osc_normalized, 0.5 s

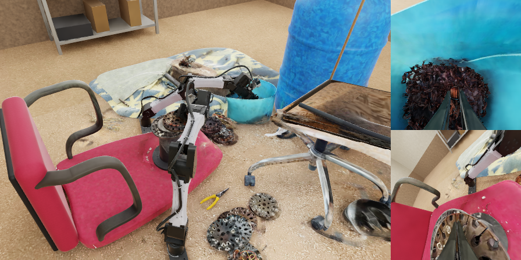R 126 69 335, -47 79 -40, 77 15 -62, 0. L 685 355 138, 78 10 -62, 13 -99 -1, 14. Camera -88 -1002 1112, 21 75 -63, 96 -27 0

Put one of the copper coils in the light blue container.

[0.001, 0.001, 0.003, 0.000, 0.000, 0.000, 1.00, 0.012, 0.003, -0.060, -0.004, 0.023, 0.009, 1.00]
